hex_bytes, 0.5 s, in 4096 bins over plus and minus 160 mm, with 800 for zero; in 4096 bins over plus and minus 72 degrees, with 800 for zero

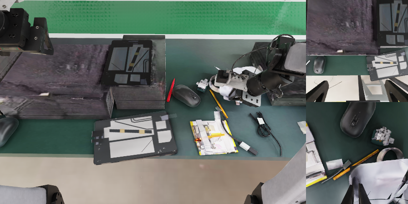R 264 490 441, -32 87 37, 25 -30 92, 9. L -266 243 353, 3 87 50, 100 -2 -2, 92. Camera 567, 0 76 65, 100 0 0

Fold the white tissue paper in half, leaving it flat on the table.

8207A787C83C7B77BDFFF800800800800800800000
